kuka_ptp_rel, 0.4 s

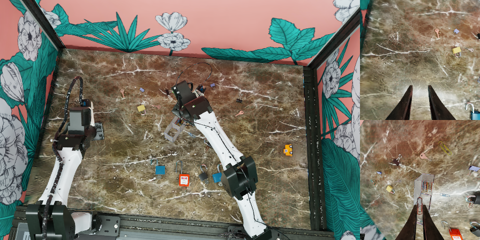R joints 34 135 127 -65 -1 62, 438 -4 117, 24 18 -95, -44 -86 -27, 9. L joints 3 84 58 -35 0 -6, 353 324 127, 48 3 -88, 15 -99 5, 29. Camera 61 -17 1226, 30 2 -95, 8 -100 0

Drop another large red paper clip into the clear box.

R: PTP_REL {A1 -0.02, A2 0.00, A3 0.32, A4 -0.39, A5 0.04, A6 0.24}
R: GRIP(5.0)
L: GRIP(29.7)
